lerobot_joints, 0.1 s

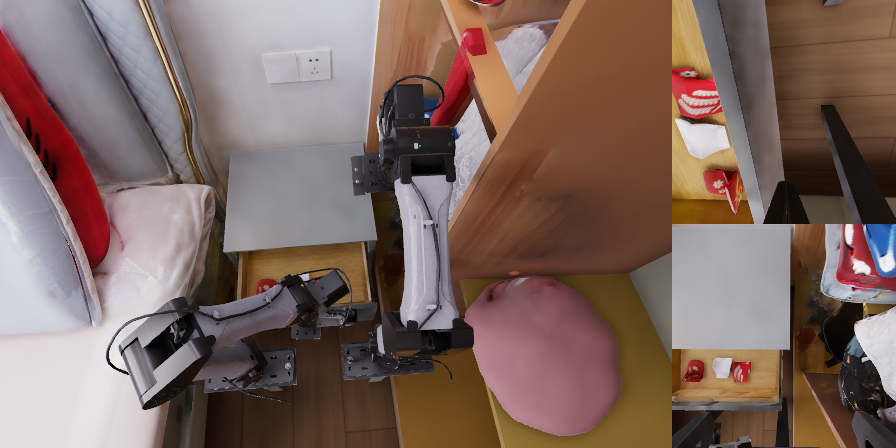R joints -2 81 110 -92 -1 -2, 280 -164 334, 45 1 -89, 1 -100 -1, 92. L joints -60 72 30 -45 -3 35, 100 18 7, 7 -1 -100, -99 7 -7, 0. Camera -111 -44 903, 47 -2 -88, -8 -100 -2
{"right_j1.pos": -2.1, "right_j2.pos": 81.3, "right_j3.pos": 110.4, "right_j4.pos": -91.5, "right_j5.pos": -0.8, "right_j6.pos": -2.2, "right_grip.pos": 100, "left_j1.pos": -59.8, "left_j2.pos": 72.1, "left_j3.pos": 30.3, "left_j4.pos": -44.6, "left_j5.pos": -2.6, "left_j6.pos": 34.6, "left_grip.pos": 0}

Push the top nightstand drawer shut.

{"right_j1.pos": -2.1, "right_j2.pos": 81.3, "right_j3.pos": 110.4, "right_j4.pos": -91.5, "right_j5.pos": -0.8, "right_j6.pos": -2.2, "right_grip.pos": 100, "left_j1.pos": -58.6, "left_j2.pos": 81.0, "left_j3.pos": 25.0, "left_j4.pos": -31.1, "left_j5.pos": -3.3, "left_j6.pos": 32.1, "left_grip.pos": 0}
